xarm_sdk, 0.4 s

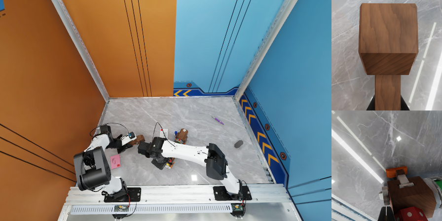R 152 75 88, 9 -10 -99, 79 -60 13, 3. L 279 294 53, 29 -55 -78, -93 -37 -8, 22. Camera -113 53 892, 63 0 -78, -1 -100 -2
right.set_servo_cartesian([151.5, 75.0, 87.5, 172.4, 1.4, 52.9])
right.set_gripper_position(26)
left.set_servo_cartesian([278.8, 293.7, 52.9, -174.3, -38.2, -71.7])
left.set_gripper_position(202)

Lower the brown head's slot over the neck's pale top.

right.set_servo_cartesian([139.1, 61.5, 103.1, 172.5, 0.1, 52.7])
right.set_gripper_position(23)
left.set_gripper_position(0)
